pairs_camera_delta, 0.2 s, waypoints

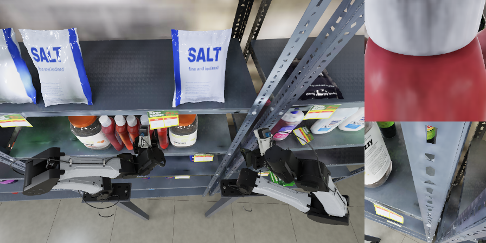R 269 98 758, -34 -36 87, 92 -32 23, 80. L -152 54 862, -2 -70 71, 100 0 3, 44. Camera 1302, 2 -52 -86

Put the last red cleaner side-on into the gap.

R: position x=+0 y=+0 z=+0 rotation rx=+0.1 ry=+0.0 rz=+0.0 grip=-1 | L: position x=-2 y=-18 z=-7 rotation rx=+2.4 ry=-0.5 rz=-3.7 grip=-44
